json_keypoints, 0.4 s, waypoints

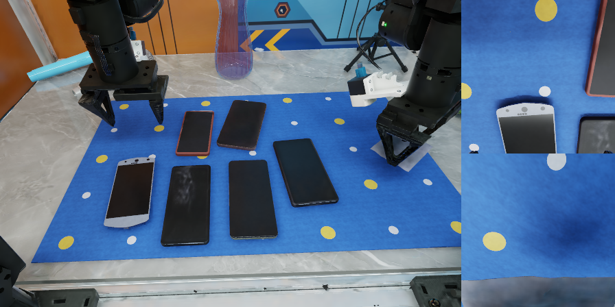R 215 -259 78, -7 -5 -100, 62 -78 0, 80. L 285 186 105, 8 0 -100, 0 -100 0, 81. Camera -108 26 392, 72 0 -70, -3 -100 -3
{"right": {"points": [223.2, -252.8, 197.6, 184.1, -219.7, 78.2, 245.8, -297.8, 77.8]}, "left": {"points": [275.5, 185.6, 224.5, 284.8, 135.4, 104.7, 284.6, 236.7, 105.1]}}

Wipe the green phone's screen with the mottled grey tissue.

{"right": {"points": [230.0, -271.2, 161.2, 189.2, -250.5, 42.1, 252.6, -309.7, 41.7]}, "left": {"points": [275.4, 185.6, 224.5, 284.9, 136.0, 104.7, 284.6, 236.1, 105.1]}}
